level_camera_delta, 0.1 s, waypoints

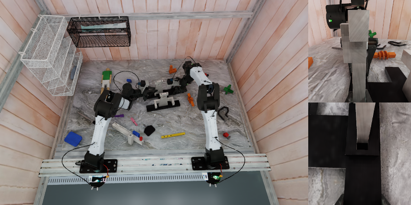R 119 952 622, -60 79 -13, -21 0 98, 40. L -1 896 597, 98 -3 20, 20 0 -98, 12. Camera 966, -1 87 49, 100 1 0

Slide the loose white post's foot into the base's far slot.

R494502494497499501460 L512488502502499507488
